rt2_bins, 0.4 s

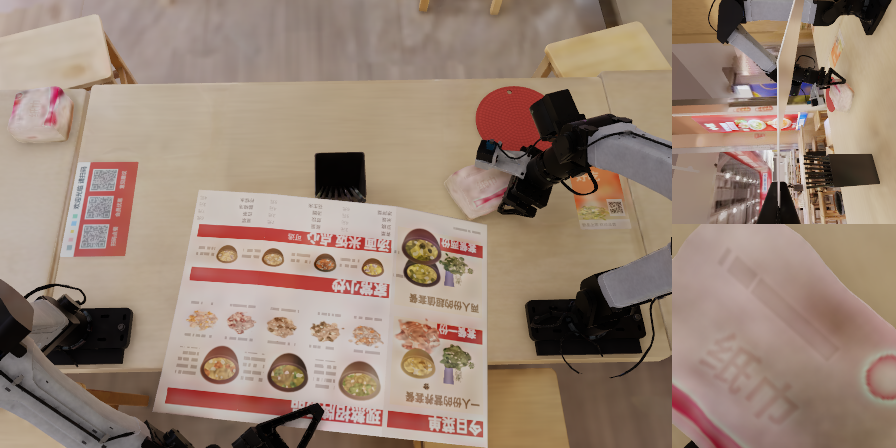R 243 -348 28, 8 25 -97, 90 -43 -4, 79. L -159 20 263, 63 -77 0, 2 2 -100, 1. Camera -187 -6 940, 38 -1 -93, -2 -100 0

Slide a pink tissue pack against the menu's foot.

0 148 164 127 135 124 125 39 128 128 129 127 129 128 255
